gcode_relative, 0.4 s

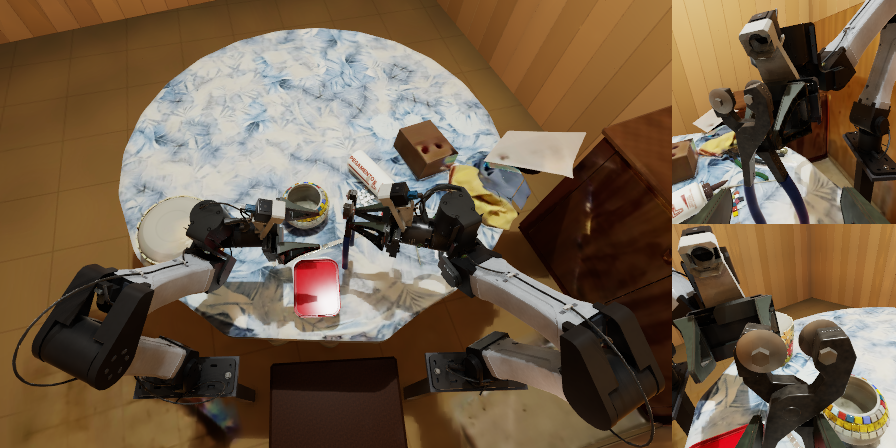R 256 -46 229, 28 96 -9, 95 -29 -9, 32. L 231 37 231, -1 -100 6, -100 0 -7, 65. Camera -88 17 867, 46 -3 -89, -2 -100 2

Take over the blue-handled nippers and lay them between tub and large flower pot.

T1 G91 G1 X-7.2 Y16.6 Z4.0 A4.1 B-3.7 C5.8 S20.6
T2 G91 G1 X0.5 Y-0.4 Z-0.2 A-0.2 B0.0 C-0.1 S66.5
